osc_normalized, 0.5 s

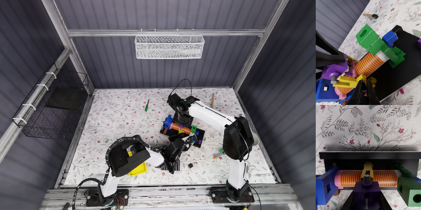R 356 -93 110, 25 -11 -96, -42 -91 0, 34. L 301 -90 70, 82 -46 -34, -56 -50 -66, 9. Camera -123 62 872, 63 -1 -78, -2 -100 0

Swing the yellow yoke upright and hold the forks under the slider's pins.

[-0.005, -0.004, -0.016, 0.000, 0.000, 0.000, 1.00, 0.000, -0.001, -0.004, 0.000, 0.000, 0.000, 0.87]
